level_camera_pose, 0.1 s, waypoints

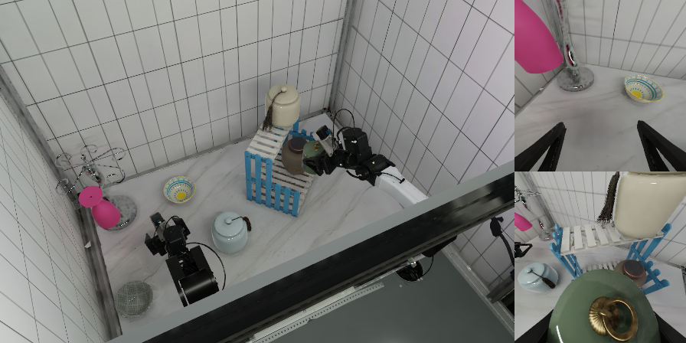R 183 1039 888, -71 46 54, 62 2 79, 77. L -331 1222 715, -53 34 78, 80 -10 59, 93. Camera 1333, 0 79 62, 100 0 0
R546760472429546554562502579077 L417805429447534578580490559093

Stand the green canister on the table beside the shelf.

R550772466420543542547501588072
